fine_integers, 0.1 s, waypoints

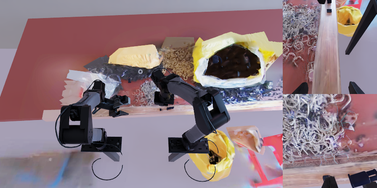R 214 -96 47, 1 1 -100, -9 -100 -1, 1. L 182 105 54, 5 -78 -62, -100 -6 0, 58. Camera -179 13 939, 46 1 -89, 1 -100 0
21427,-9622,4663,-31318,1381,-137,141,18168,10516,5440,17375,-16385,8426,5755

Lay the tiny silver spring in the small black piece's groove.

19494,-9226,5641,-31438,-871,-207,0,18216,10457,5480,17292,-16520,8405,5828
